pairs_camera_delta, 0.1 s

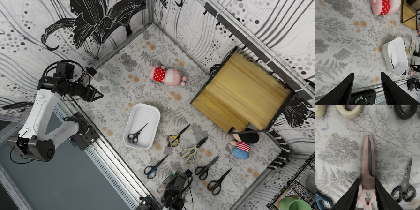R 90 415 919, 14 11 98, 66 73 -18, 37. L -305 -62 861, 55 9 83, 70 48 -53, 58. Camera 997, 0 -19 -98

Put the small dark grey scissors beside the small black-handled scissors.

R: position x=+0 y=-1 z=+1 rotation rx=+0.9 ry=+0.6 rz=-0.6 grip=-1 | L: position x=+0 y=+0 z=+0 rotation rx=+0.0 ry=+0.0 rz=-0.1 grip=+1
